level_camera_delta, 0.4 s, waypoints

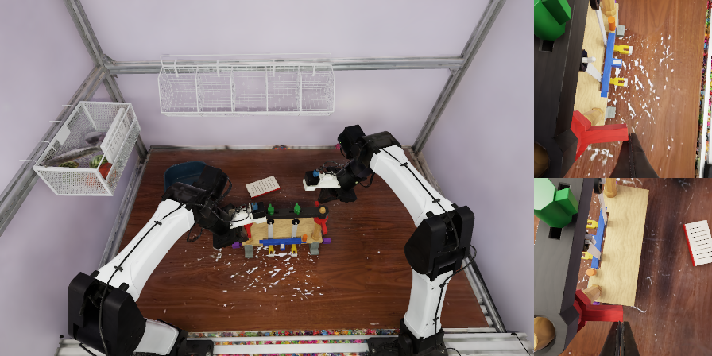R 158 691 480, -51 86 -5, -17 -4 98, 0. L -65 704 366, 52 85 4, 15 -4 -99, 0. Camera 886, 0 78 63, 100 0 0

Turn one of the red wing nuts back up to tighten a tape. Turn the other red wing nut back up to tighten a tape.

R479507491494491501500 L517494513505489501500
